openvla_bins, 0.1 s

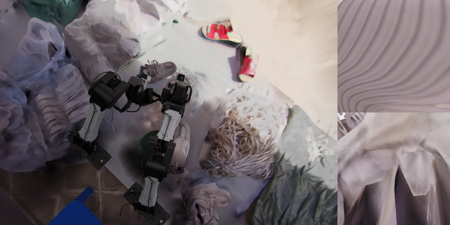R 18 -84 1439, -7 -34 94, 95 26 17, 69. L -46 -72 1522, 82 0 58, 57 -21 -80, 0. Camera 1647, 0 -18 -98

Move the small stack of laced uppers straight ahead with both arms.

128 128 128 127 128 129 76 128 128 128 128 128 128 0
